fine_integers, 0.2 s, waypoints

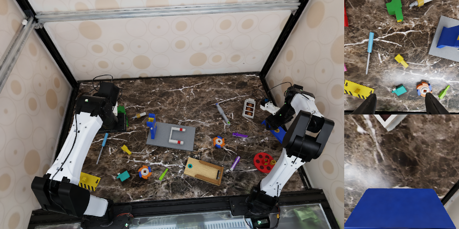R 347 -482 57, 6 2 -100, 44 -90 1, 52. L 291 243 222, 24 1 -97, 2 -100 -1, 61. Camera -113 46 927, 54 -4 -84, -7 -100 0
34702,-48234,5679,-30500,-7043,-1019,5171,29112,24255,22157,-31097,-334,-3775,6087

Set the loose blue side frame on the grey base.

34877,-47564,5542,-30332,-6769,-1104,1102,29739,23298,21835,-31098,533,-4334,6038
